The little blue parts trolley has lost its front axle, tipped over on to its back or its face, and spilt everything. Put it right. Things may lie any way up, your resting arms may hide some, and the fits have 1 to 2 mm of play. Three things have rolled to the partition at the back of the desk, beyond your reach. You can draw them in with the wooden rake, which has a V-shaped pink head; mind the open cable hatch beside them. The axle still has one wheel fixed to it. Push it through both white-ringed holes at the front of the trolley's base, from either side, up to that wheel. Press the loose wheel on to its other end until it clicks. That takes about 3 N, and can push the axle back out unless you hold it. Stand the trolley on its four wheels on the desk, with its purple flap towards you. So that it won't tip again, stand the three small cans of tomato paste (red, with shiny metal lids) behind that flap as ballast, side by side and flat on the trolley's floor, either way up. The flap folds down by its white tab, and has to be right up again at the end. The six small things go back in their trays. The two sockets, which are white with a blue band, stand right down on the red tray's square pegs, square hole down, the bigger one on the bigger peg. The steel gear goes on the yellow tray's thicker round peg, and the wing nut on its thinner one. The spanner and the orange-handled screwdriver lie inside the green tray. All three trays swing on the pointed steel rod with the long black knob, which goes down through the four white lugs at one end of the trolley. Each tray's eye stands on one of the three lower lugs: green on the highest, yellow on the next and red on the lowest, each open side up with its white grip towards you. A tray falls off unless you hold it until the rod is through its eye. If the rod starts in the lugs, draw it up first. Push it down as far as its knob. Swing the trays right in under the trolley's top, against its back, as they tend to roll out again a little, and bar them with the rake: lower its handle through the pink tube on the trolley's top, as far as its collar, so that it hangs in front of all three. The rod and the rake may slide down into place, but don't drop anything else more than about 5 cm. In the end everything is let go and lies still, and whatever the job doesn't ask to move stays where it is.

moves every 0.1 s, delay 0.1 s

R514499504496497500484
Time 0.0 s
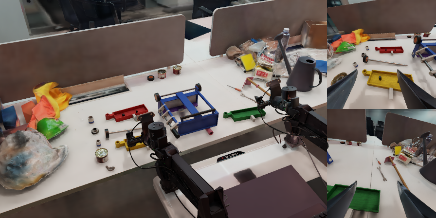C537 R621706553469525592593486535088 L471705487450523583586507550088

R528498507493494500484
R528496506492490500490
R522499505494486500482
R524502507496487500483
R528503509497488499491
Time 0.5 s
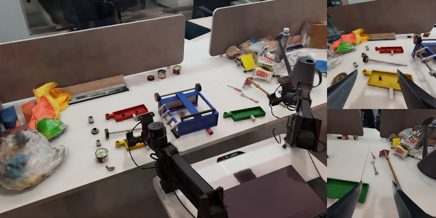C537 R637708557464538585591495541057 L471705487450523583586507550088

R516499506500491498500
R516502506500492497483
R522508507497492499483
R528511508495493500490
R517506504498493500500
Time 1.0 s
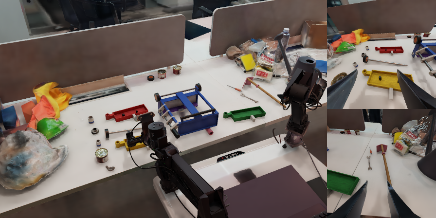C537 R649712561456545578586498551040 L471705487450523583586507550088

R510506504499494500500
R508508505498494501500
R509508505498495501500
R507506503498496501500
R504504502498497501500
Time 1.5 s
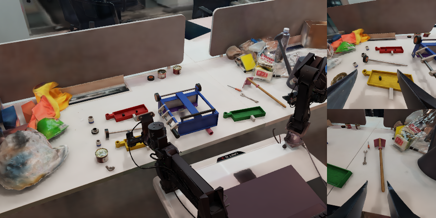C537 R655716563451549572582499557040 L471705487450523583586507550088

R503503502499497501500
R503504502499498501500
R503504502498498501500
R504504502498498501500
R503503501
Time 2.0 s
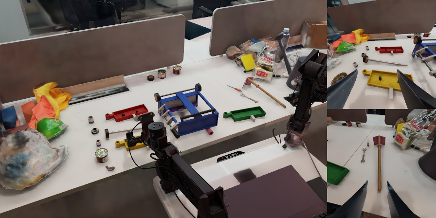C537 R658718565449550570580500560040 L471705487450523583586507550088

R501502499
hold
R498500499
R498499499
R498499499
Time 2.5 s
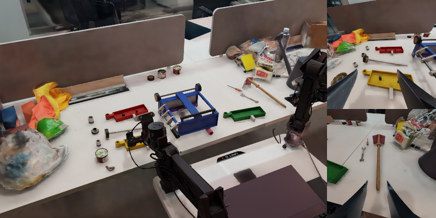C537 R658719565448550569580500560040 L471705487450523583586507550088

R498500499
hold
hold
R495511506
R492520510
R495518510
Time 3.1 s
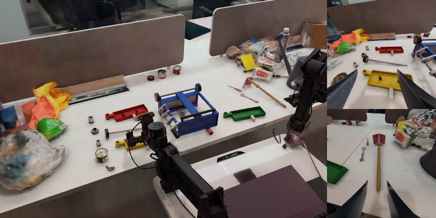C537 R656723566447550569580502560040 L471705487450523583586507550088

R499514510
R498514509
R497515507
R498512506
R500508505
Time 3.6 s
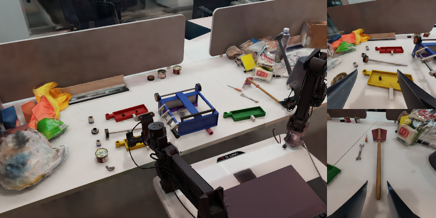C537 R654729569447550569580501560040 L471705487450523583586507550088

R500507505
R499507504
R499508504
R499508504
R500507503
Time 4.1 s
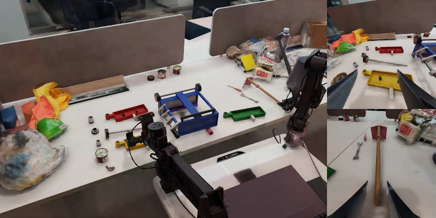C537 R653732571447550569580501560040 L471705487450523583586507550088

R501504502
R501502501
R501501500499500500460
R501501500499500500460
R500501500499500500474
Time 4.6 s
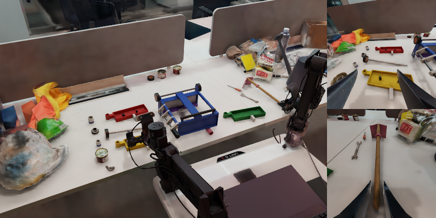C537 R653733571447550569580502560011 L471705487450523583586507550088

R500501500500500499489
R501501500500500499489
R501501500500500499489
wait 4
R493486502499499499490
R486471505499497499490
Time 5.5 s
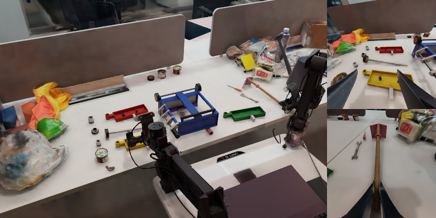C537 R653732571448551568580501560011 L471705487450523583586507550088

R475468509499496500490
R468475510499496502490
R465481511499496502490
R476486508
R476485510500498501490
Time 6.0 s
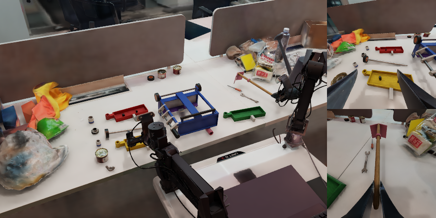C537 R640722575444554563575500566011 L471705487450523583586507550088

R472484512500497501490
R465481514501496501490
R476485511
R476486512501498500490
R471485514
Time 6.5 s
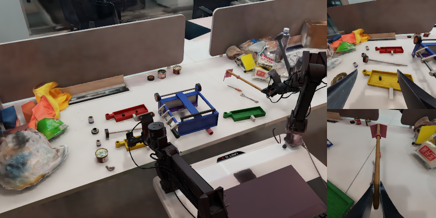C537 R628718579443556560573501569012 L471705487450523583586507550088

R464482515501496500490
R476485511
R476486512501498501490
R470488512500498501490
R463485514500497501490
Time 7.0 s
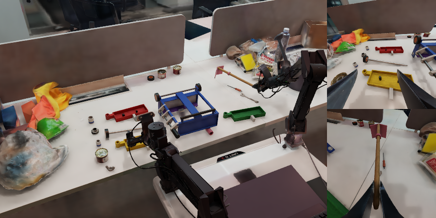C537 R614713585441558556569499573012 L471705487450523583586507550088

R475487511
R476488511500498501490
R470488512500497501490
R463486514500496501490
R473488510
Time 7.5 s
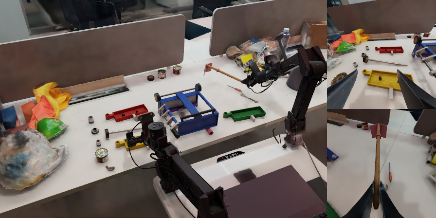C537 R600710590439559552565500576012 L471705487450523583586507550088

R475489510500498501490
R469488512500498500490
R464486515501497500490
R473488510
R475490510500498501490
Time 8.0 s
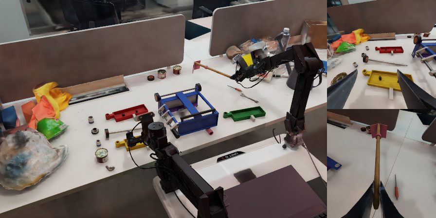C537 R586707594437560549561499579012 L471705487450523583586507550088

R469489511499497501490
R463487514500497501490
R472489509500497501490
R474490510
R469490512500497501490
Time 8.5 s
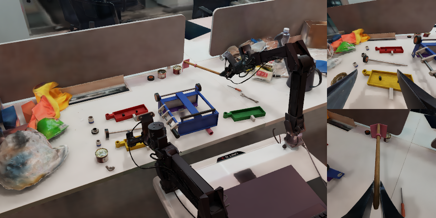C537 R574705599437563545558500582012 L471705487450523583586507550088

R464488515500497501490
R472490508500497501490
R473491508500498501490
R468491511500497501490
R464490515500497501490
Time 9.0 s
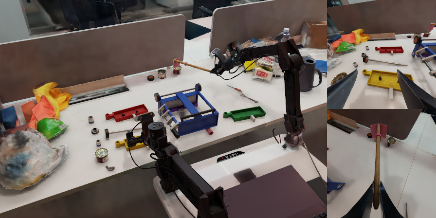C537 R560703605436564542555499584012 L471705487450523583586507550088

R473491508500497501490
R474492508500497501490
R468493511500497501490
R463493514500497501490
R472494506499497501490
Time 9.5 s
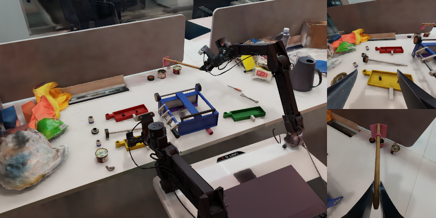C537 R545703610435565538550499587012 L471705487450523583586507550088

R474497507499497501490
R469498511500496501490
R467500512500496501490
R475500505499497500490
R481503502499497500490
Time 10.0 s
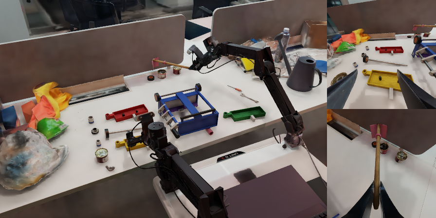C537 R532706614434567533546501589012 L471705487450523583586507550088

R486504504
R489506505501498501490
R490504503
R490500502501498502490
R491497502501498502490
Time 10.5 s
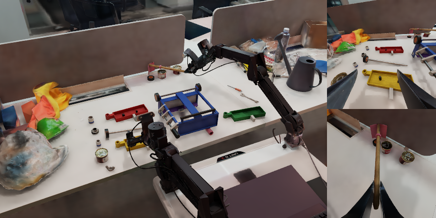C537 R528711616435569531544501590012 L471705487450523583586507550088

R492497502501498502490
R492498502501498502490
R491497501501498503490
R492497500500498503490
R493494500501498503490
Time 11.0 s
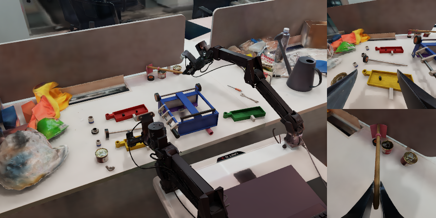C537 R526714617435569531543501590012 L471705487450523583586507550088

R495492499501498503490
R495490499501498503490
R495490499501498503490
R496490499501498503490
R496491499501499503490
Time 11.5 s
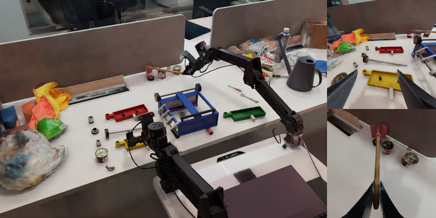C537 R525714617434569530542501591012 L471705487450523583586507550088

R497492500
R498492500
R498490500
R498493500
R499498500
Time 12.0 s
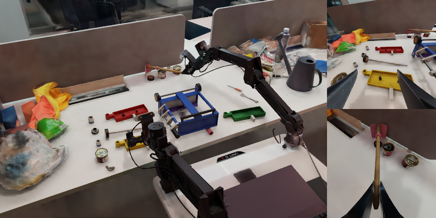C537 R525713617432567530541501591012 L471705487450523583586507550088

hold
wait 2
R495502493499503499490
R490503486498506498490
R490513488498505498490
R494521495499503499490
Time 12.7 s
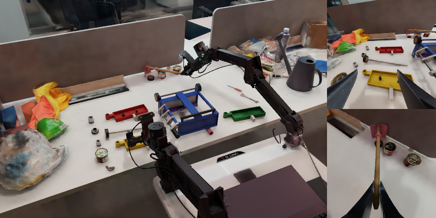C537 R521714612434569531544502590012 L471705487450523583586507550088

R508519496
R519510495501502499490
R520499493
R518498491502500500490
R526500493501495500490
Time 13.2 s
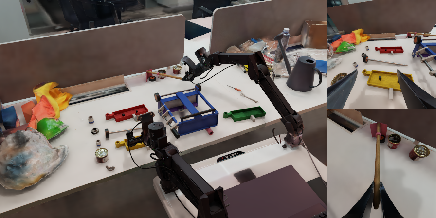C537 R527719608435569532546503589012 L471705487450523583586507550088

R533501493501490499490
R527501495501490500490
R530502496501493499490
R533503491501493499490
R525503488500494500490
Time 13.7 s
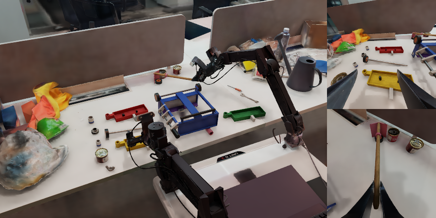C537 R542719605432570524536502593012 L471705487450523583586507550088

R525502489501495500490
R530502487501496500490
R525502488500497500490
R525502487
R530504484500500500490
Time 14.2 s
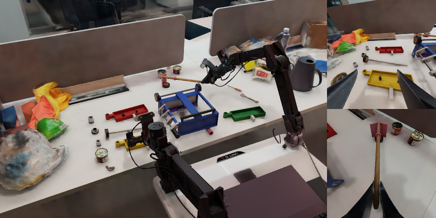C537 R554718599431569522531501595012 L471705487450523583586507550088

R524503485
R524502486499501500490
R529503484
R524504485499501500490
R526504487
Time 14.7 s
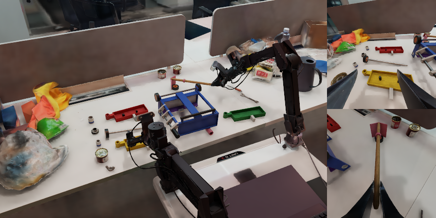C537 R567718592431569523534502594012 L471705487450523583586507550088

R531504486
R525504486499500499490
R527504489
R532506488499498499490
R527506489498497500490
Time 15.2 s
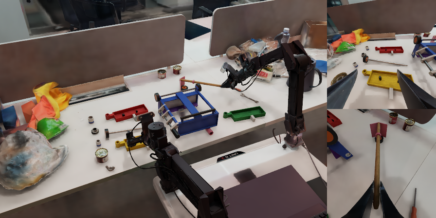C537 R580718587431568525534500594012 L471705487450523583586507550088

R529506488
R532506484
R525506483497499499490
R527506483
R530506480498500500490
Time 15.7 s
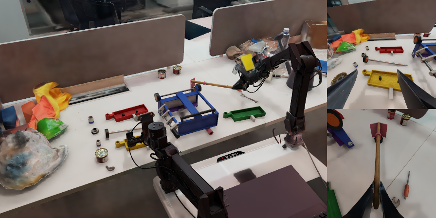C537 R593718583432569526535500594012 L471705487450523583586507550088

R525506482
R525506481497501500490
R527505477497502500490
R522505478496502500490
R522506477496503500490
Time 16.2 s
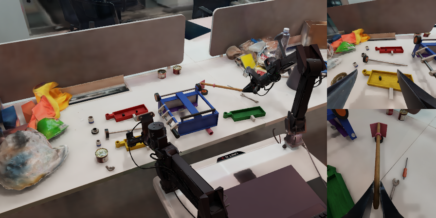C537 R607718576434569529540499592012 L471705487450523583586507550088

R524506473497504501490
R519506475496503501490
R518505474496504501490
R519505469497506501490
R516506471496505502490
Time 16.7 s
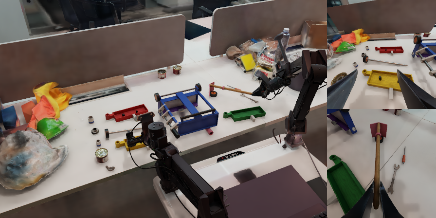C537 R617718566437569535547499588012 L471705487450523583586507550088

R512506472496506502490
R509505472496506502490
R508505472496506502490
R505505479496505502490
R504505482496503502490
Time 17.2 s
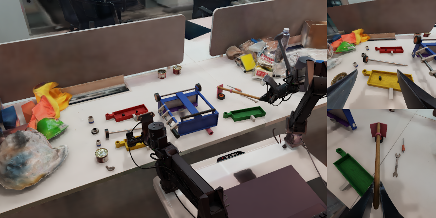C537 R622718557440569541555498583012 L471705487450523583586507550088

R504505484496502502490
R503505484495502502490
R500505488495501502490
R500505489496500502490
R501505488496500502490
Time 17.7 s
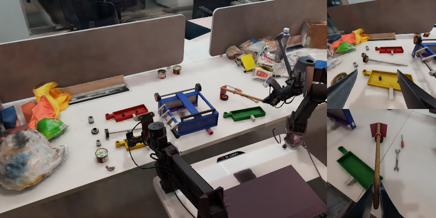C537 R624718553442569543559498581012 L471705487450523583586507550088

R501505487496501502490
R501505487496501502490
R500505488496500503490
R498505491496500503490
R497504493496499503490
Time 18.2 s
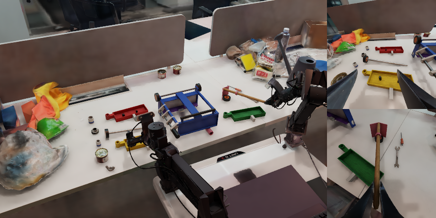C537 R626718551443569544560498580012 L471705487450523583586507550088

R497504494497499502490
R497504494497499502490
R497503495497500502490
R497503495497500502490
R498502497
